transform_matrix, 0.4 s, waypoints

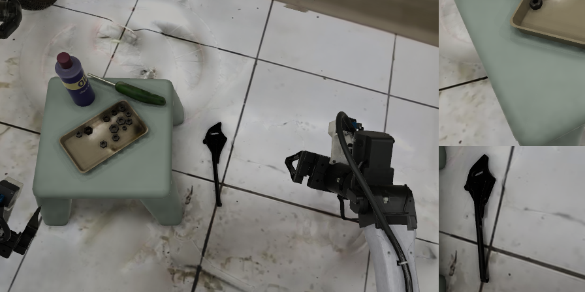R 319 -261 249, 54 31 -78, -5 -91 -40, 92. L 239 313 280, 80 -17 -57, -40 -87 -30, 92. Camera 29 -3 1071, 38 -8 -92, -3 -100 8
right matrix: 0.842 -0.050 0.537 0.319 -0.256 -0.914 0.315 -0.261 0.475 -0.402 -0.782 0.249; gripper: 0.092
left matrix: 0.446 -0.400 0.801 0.239 -0.472 -0.865 -0.169 0.313 0.761 -0.302 -0.574 0.280; gripper: 0.092

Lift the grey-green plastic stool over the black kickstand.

right matrix: 0.819 -0.078 0.569 0.342 -0.446 -0.710 0.544 -0.188 0.361 -0.700 -0.616 0.223
left matrix: -0.042 -0.512 0.858 0.222 -0.656 -0.634 -0.410 0.272 0.754 -0.580 -0.309 0.254
